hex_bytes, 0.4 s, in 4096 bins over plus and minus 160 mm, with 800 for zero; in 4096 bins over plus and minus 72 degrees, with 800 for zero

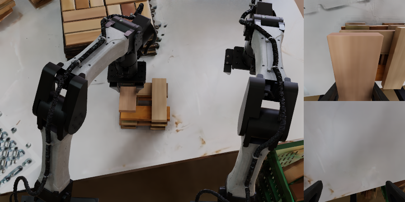R 271 966 666, 3 99 16, 99 -1 -16, 94. L -67 989 628, -1 100 -2, 100 1 -2, 46. Camera 1112, 0 86 51, 100 0 0

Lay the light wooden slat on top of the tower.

80080080080080080000085083A9527E683B7FEFE2
